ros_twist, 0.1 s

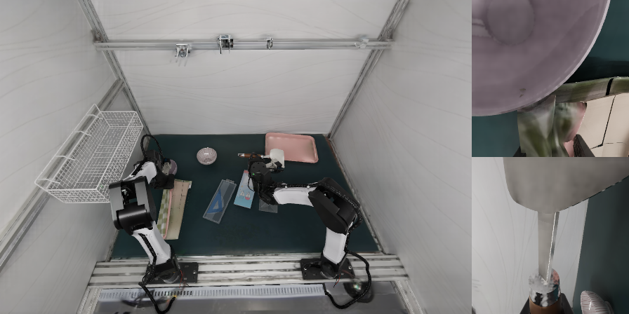R 444 -37 182, 99 5 -14, -14 0 -99, 18. L 368 381 46, 22 -5 -97, -4 -100 4, 34. Camera -136 63 877, 64 -2 -77, -2 -100 0

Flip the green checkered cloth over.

right_twist: {linear: {x: 0.000, y: 0.000, z: 0.000}, angular: {x: 0.00, y: 0.00, z: 0.00}}
right_gripper: {position: 0.009}
left_twist: {linear: {x: 0.001, y: 0.013, z: -0.007}, angular: {x: 0.03, y: -0.01, z: 0.01}}
left_gripper: {position: 0.028}
